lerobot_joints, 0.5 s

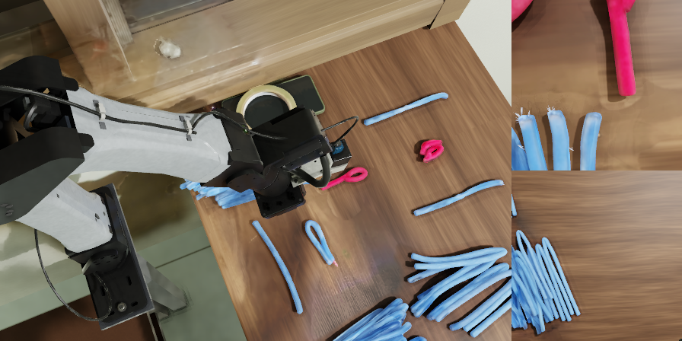R joints -14 78 99 -83 -5 -10, 280 -272 313, 48 -3 -88, -3 -100 1, 92. L joints -2 86 38 -20 0 2, 296 207 14, 36 -2 -93, -8 -100 -1, 20. Camera 154 4 758, 13 32 -94, 92 -38 0
{"right_j1.pos": -13.6, "right_j2.pos": 77.7, "right_j3.pos": 98.9, "right_j4.pos": -82.9, "right_j5.pos": -5.0, "right_j6.pos": -10.5, "right_grip.pos": 100, "left_j1.pos": -2.3, "left_j2.pos": 86.4, "left_j3.pos": 37.6, "left_j4.pos": -20.3, "left_j5.pos": 0.4, "left_j6.pos": 2.3, "left_grip.pos": 22}

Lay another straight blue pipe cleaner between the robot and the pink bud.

{"right_j1.pos": -13.6, "right_j2.pos": 77.7, "right_j3.pos": 98.9, "right_j4.pos": -82.9, "right_j5.pos": -5.0, "right_j6.pos": -10.5, "right_grip.pos": 100, "left_j1.pos": -2.7, "left_j2.pos": 87.3, "left_j3.pos": 38.2, "left_j4.pos": -20.6, "left_j5.pos": -0.2, "left_j6.pos": 2.1, "left_grip.pos": 21}
